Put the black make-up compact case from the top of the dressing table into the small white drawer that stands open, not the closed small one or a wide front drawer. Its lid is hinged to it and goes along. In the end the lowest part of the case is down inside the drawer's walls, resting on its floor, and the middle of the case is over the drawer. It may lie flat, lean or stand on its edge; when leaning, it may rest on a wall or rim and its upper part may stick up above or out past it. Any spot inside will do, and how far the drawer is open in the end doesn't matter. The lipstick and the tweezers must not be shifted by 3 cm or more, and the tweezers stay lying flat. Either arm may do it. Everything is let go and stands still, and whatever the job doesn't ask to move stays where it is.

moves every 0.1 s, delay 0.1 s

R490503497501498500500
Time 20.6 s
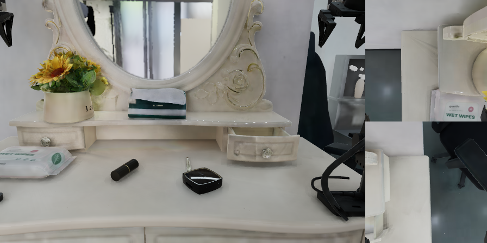C514 R603495423500588548600499502092 L380497416498590544600500504092

R480506494502497501500
R463511486504495502500
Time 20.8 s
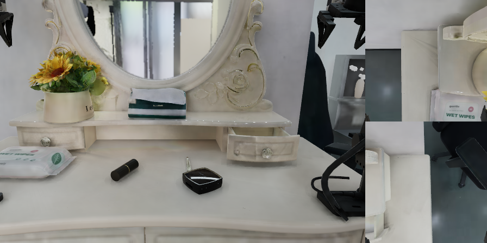C514 R601497423498588547600500504092 L380497416498590544600500504092

R452511479507494502500
R444515470508494502500
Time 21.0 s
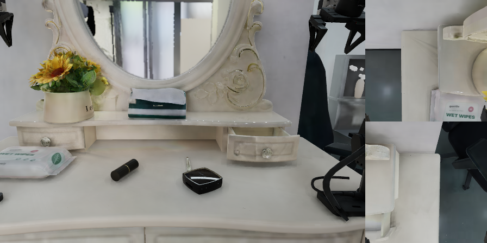C514 R592500420494587549599500512092 L380497416498590544600500504092

R443518467508495503500
R447523463508497503500
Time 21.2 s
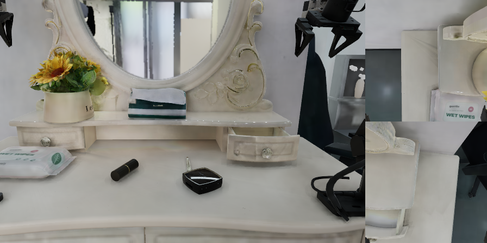C514 R579503415488585552598501521092 L380497416498590544600500504092

R451525462508498504500
R456526460508500504500
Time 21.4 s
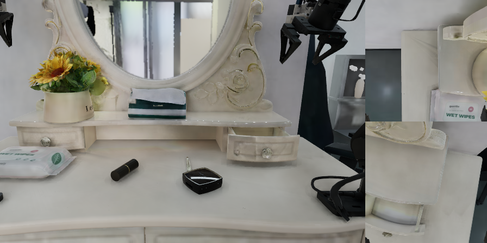C514 R568508407482583553595501530092 L380497416498590544600500504092

R459525461508502504500
R462526461509503504500
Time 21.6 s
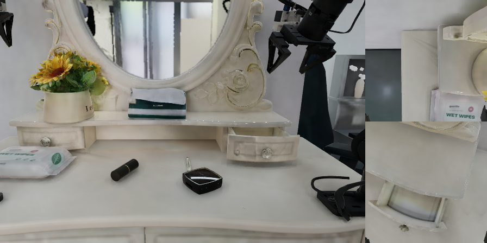C514 R558513399477581554592501538092 L380497416498590544600500504092

R464526461511504506500
R467527461511504507500
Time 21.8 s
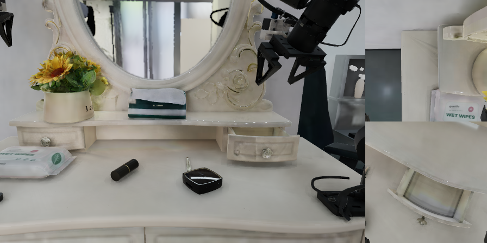C514 R550519390474580554589499545092 L380497416498590544600500504092

R468526461512504509500
R468528460511503509500
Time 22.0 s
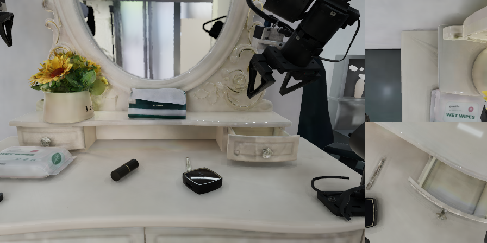C514 R543525381470577556587499549092 L380497416498590544600500504092

R468530458511502510500
R469532458511501511500
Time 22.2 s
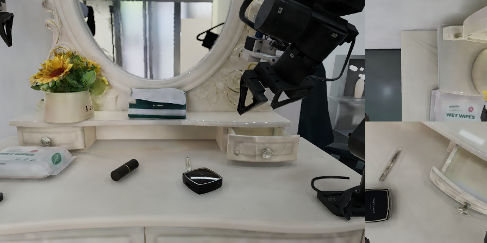C514 R537532372467574558585496553092 L380497416498590544600500504092

R469534458510499511500
R473534468508500510500
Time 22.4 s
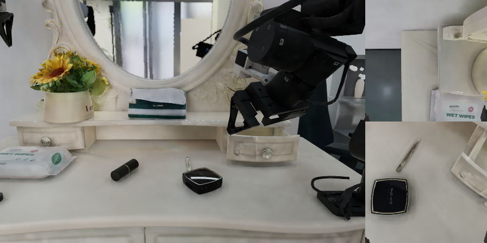C514 R531539363463571560583497556092 L380497416498590544600500504092

R476533476506502508500
R482526492505503506500
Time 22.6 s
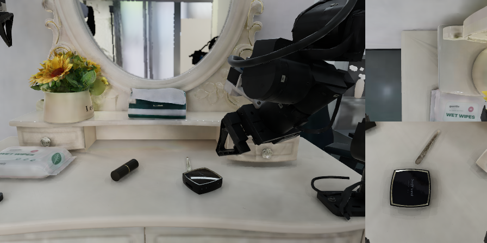C514 R526546358460568561582498556092 L380497416498590544600500504092

R485520501504503504500
R491510508504502503500
